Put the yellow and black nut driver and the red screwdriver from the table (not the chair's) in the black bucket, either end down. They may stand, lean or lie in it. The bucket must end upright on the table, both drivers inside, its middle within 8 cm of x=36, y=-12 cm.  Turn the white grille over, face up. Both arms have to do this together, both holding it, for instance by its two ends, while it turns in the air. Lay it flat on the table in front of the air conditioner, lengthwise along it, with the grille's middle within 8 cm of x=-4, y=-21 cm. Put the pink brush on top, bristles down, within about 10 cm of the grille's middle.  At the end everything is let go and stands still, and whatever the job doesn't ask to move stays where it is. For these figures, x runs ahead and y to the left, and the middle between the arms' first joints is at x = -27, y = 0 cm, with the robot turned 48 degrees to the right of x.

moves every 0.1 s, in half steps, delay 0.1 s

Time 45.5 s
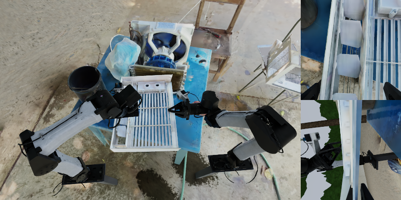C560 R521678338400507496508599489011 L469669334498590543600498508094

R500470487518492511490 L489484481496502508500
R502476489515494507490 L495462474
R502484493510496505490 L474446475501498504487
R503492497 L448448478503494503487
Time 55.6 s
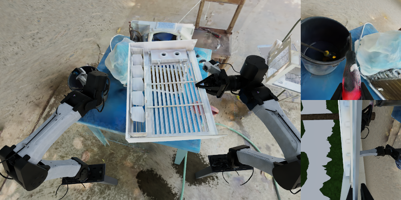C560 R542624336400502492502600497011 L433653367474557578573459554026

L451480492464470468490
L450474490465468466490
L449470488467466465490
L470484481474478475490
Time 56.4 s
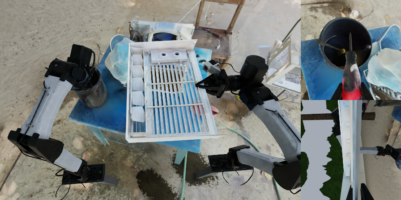C560 R542623336400502492502600497011 L421649369469578555550464579026

L511488490502500493490
L508486493504500492490
L507486495504502494490
L505488496
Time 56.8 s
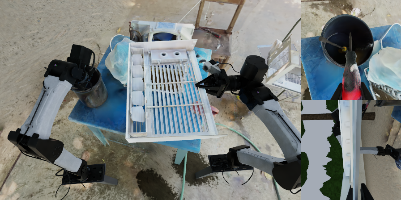C560 R542623336400502492502600497011 L422649368471579554548463580026

L503488497
L501488497
L499490498
L499494498
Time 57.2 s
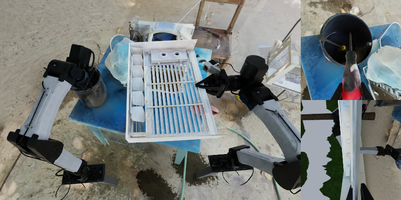C560 R542623336400502492502600497011 L422648368473579555548462579026

hold
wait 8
L497516516495500498490
L495528527489498493490
L491548548481498488490
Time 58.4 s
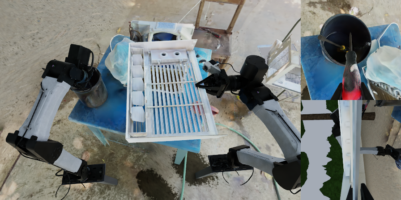C560 R542623336400502492502600497011 L422648368474579555548461579026

L487566562473498484490
L487570553472500486490
L489572548471502485490
L490570544471504483490
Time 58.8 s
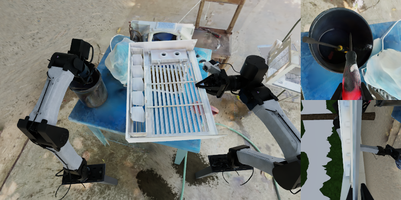C560 R542623336400502492502600497011 L421657378479586546544466583026

L488558540473502484490
L485570537471502483490
L486580532468502481490
L488568519473502484490
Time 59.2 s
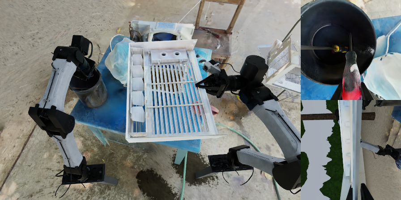C560 R542623336400502492502600497011 L419664387486592538541470586026

L484572514472502486490
L482572510472502486490
L484556510479502488490
L480562505479502488490
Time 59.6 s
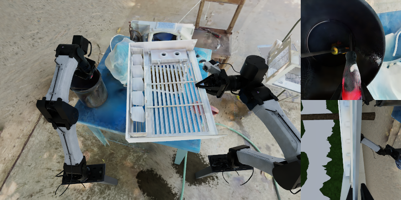C560 R542623336400502492502600497011 L417673392492595530539475589026

L482562498478502491490
L483558500480502490490
L487550498483500493490
L488546496483500493490
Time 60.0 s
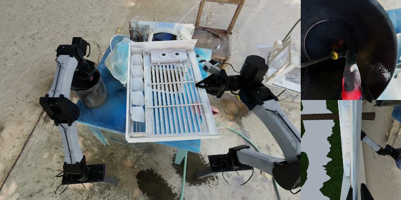C560 R542623336400502492502600497011 L415679393495597525538479590026

L487540494485500494490
L486540496485500494490
L483544495485500494490
L484544497485500494490
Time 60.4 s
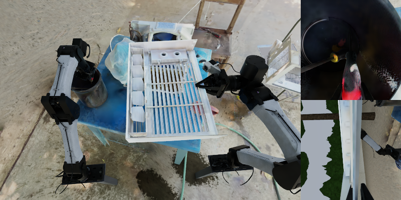C560 R542623336400502492502600497011 L414681394497597523538480590026

L486542496485500494490
L488540496485500494490
L489534493487500494490
L490530489488500496518
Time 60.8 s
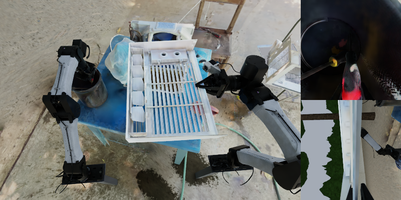C560 R542623336400502492502600497011 L413684395498598521538481591026

L492524488488500496518
L492524488489500498516
L492524488489500498500
L492526488489500498500
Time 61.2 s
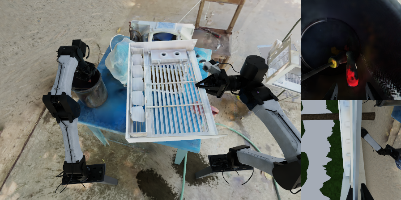C560 R542623336400502492502600497011 L413684395499598521538481590042

L492526488489500498500
L495522491490500497500
L500512494493500498500
L502504495
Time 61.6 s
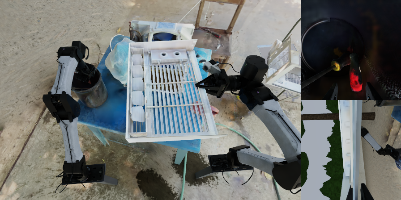C560 R542623336400502492502600497011 L412688394500599516538485591042

L502496499
L503492501
L503492501
L501494502
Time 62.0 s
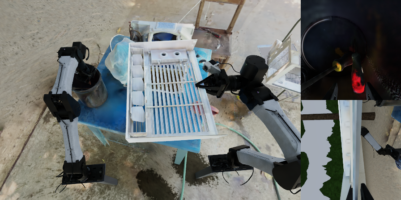C560 R542623336400502492502600497011 L412688394500599515538486592042

L501496502
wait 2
R496514501 L501480497509500501500
R494528500 L502460493515500501500
R490548501 L502430487526500502500
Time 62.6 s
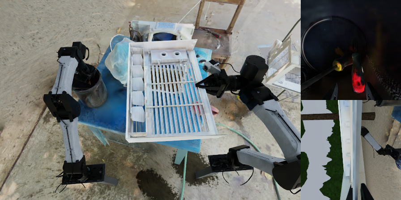C560 R542624336400502492502600498011 L412689392500599514538487592042

R487568505 L502394493539500503500
R485566505 L500390500541500503500
R482564504 L504392499543502502500
R482562504 L511406494540506499500
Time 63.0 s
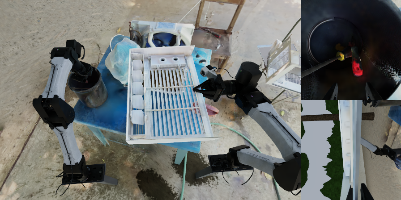C560 R541633336400502493503600496011 L412674390500595530538472588042

R484558503 L513426489534508499500
R482568504 L531434485533520491507
R479576505 L545444478533532484507
R477586508 L559456469529542479510
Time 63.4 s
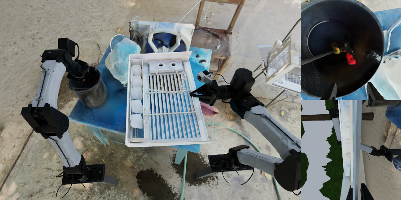C560 R539642336400502492502600497011 L414666385505591540542461582049

R475592509 L565458467530546477506
R476592510 L568458464532548476508
R476588510 L568462459534550476506
R477586508507504502490 L567462456536550477509
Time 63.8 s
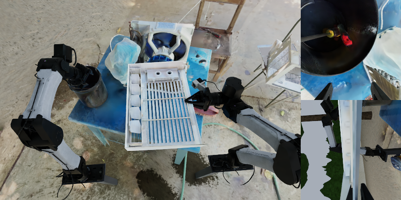C560 R536657336400503492504600494011 L423664376524586545553450568060

R479582505507502502490 L567462456538550476506
R478580503510502503490 L562462453541548477508
R477580502510502503490 L561462451541548477506
R485554499512502504490 L558466448543546477508
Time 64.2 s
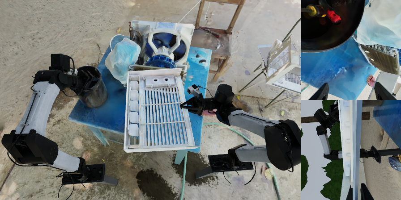C560 R533670338400504492505600493011 L432662366544577547559436549071

R492526496512502504490 L557466444545546478505
R496500495513502506490 L554470441545546478508
R496496495512500504490 L553468439547546477506
R497502492507500502490 L550470438549546477508
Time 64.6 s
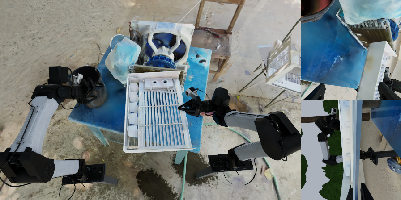C560 R532673338400503493503600496011 L440661355561564546560424527081

R497506492 L549474434549546477506
R497508492 L550478436548544475508
R498506494 L553482439547542471505
R499504498 L554488449540538463505
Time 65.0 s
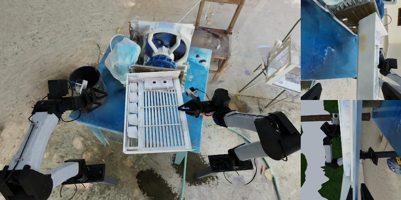C560 R532673337400503493503600496011 L446662343576550542553416503091

L558490459532536457500
L556488472520532453500
L556486478508530451500
L550482480501530453500
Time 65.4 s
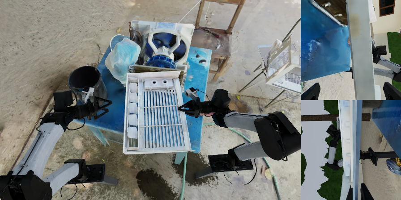C560 R532673337400503493503600497011 L453667338589532534535407494093

L544484480496528457500
L534484482495524466500
L526484478497522473500
L522482478499520479500
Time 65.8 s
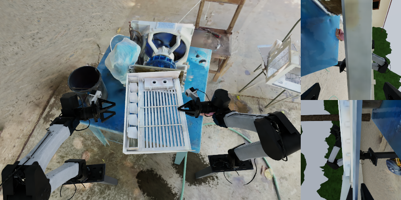C560 R532673337400503493503600498011 L459668336595518524519402500093

L519486474500518483500
L516494473499518485500
L516496473497516486500
L515498476497516486500
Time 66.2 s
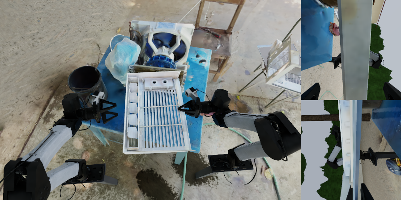C560 R532673337400503493503600498011 L461668334598513518512401503093

L513496476500514489500
L509492482504512492500
L506490485506510494500
L506492487507508495500
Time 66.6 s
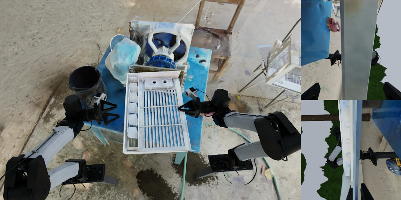C560 R532673337400503493503600498011 L462668333598510515509401506093

L504494488507506495500
L504496488506506498500
L504496488506506498500
L502494493506504498500
